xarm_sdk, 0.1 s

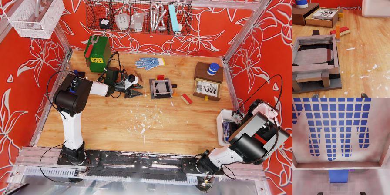R 138 -469 63, -22 1 -98, -9 -100 1, 37. L 372 28 91, 4 -97 -26, -100 -4 -1, 43. Camera -118 -13 857, 50 1 -86, 6 -100 2
right.set_servo_cartesian([138.4, -468.9, 62.6, 179.6, 12.7, -5.1])
right.set_gripper_position(344)
left.set_servo_cartesian([371.6, 27.8, 91.4, -178.8, -75.2, -89.0])
left.set_gripper_position(398)

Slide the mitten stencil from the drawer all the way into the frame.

right.set_servo_cartesian([133.9, -461.7, 77.4, 180.8, 14.0, -4.8])
right.set_gripper_position(352)
left.set_servo_cartesian([371.6, 27.8, 91.4, -178.4, -75.2, -89.3])
left.set_gripper_position(404)
